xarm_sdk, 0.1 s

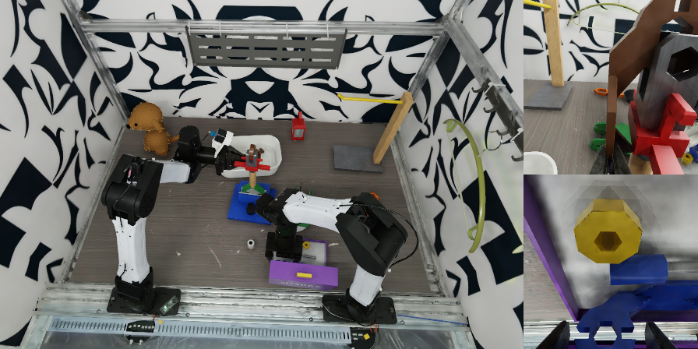R 120 -88 43, -34 3 -94, -9 -100 0, 55. L 385 28 194, -11 -99 -1, -99 11 4, 5. Camera -169 -36 925, 56 2 -82, 4 -100 0
right.set_servo_cartesian([119.5, -87.8, 43.3, 180.0, 20.2, -4.9])
right.set_gripper_position(519)
left.set_servo_cartesian([385.0, 27.9, 193.6, 101.4, -87.7, -17.5])
left.set_gripper_position(46)

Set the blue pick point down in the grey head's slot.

right.set_servo_cartesian([119.6, -87.8, 43.5, 180.0, 20.2, -4.9])
right.set_gripper_position(529)
left.set_servo_cartesian([384.3, 27.1, 199.0, 104.4, -88.9, -20.6])
left.set_gripper_position(0)
